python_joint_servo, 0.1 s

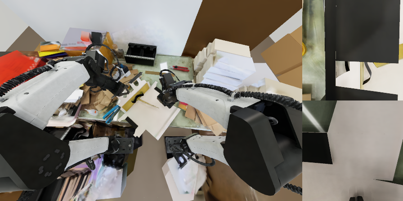R joints 21 89 45 -35 -3 64, 259 -90 16, 16 12 -98, -66 -72 -19, 2. L joints 3 88 64 -58 27 39, 294 141 116, 15 -45 -88, -64 -73 26, 46. Camera 52 -3 547, 38 -1 -92, -1 -100 1
right.servo_j([0.366, 1.561, 0.794, -0.613, -0.049, 1.124])
right.gripper.move(0.002)
left.servo_j([0.058, 1.532, 1.122, -1.020, 0.477, 0.687])
left.gripper.move(0.046)

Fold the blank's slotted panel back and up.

right.servo_j([0.366, 1.577, 0.788, -0.592, -0.046, 1.116])
right.gripper.move(0.001)
left.servo_j([0.052, 1.548, 1.150, -1.052, 0.527, 0.685])
left.gripper.move(0.043)
